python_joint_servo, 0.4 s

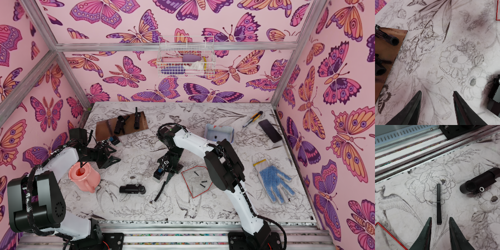R joints 44 131 108 -76 -38 -111, 229 55 69, -53 37 -76, 50 86 8, 26. L joints 13 88 54 -34 36 65, 338 280 93, 41 -51 -75, -84 -54 -9, 51. Camera -116 -51 884, 62 0 -78, 0 -100 -1
right.servo_j([0.763, 2.292, 1.890, -1.319, -0.671, -1.945])
right.gripper.move(0.026)
left.servo_j([0.221, 1.539, 0.939, -0.599, 0.622, 1.143])
left.gripper.move(0.051)

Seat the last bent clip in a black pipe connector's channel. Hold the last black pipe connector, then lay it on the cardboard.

left.servo_j([0.209, 1.390, 0.851, -0.939, 0.613, 1.614])
left.gripper.move(0.052)
